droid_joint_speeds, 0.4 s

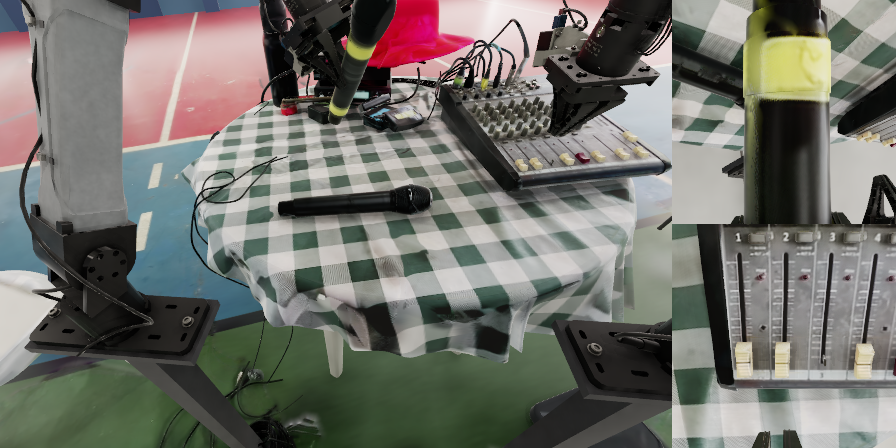R joints 12 81 65 -62 0 0, 273 -253 126, 19 4 -98, 20 -98 0, 7. L joints -26 119 118 -87 34 -73, 321 51 187, -22 -52 -83, 75 -63 19, 35. Camera -168 13 338, 73 11 -68, 10 -99 -5

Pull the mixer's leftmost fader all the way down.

[0.00, 0.00, 0.00, 0.00, 0.00, 0.00, 0.93, 0.01, 0.13, 0.15, -0.04, -0.14, 1.24, 1.00]
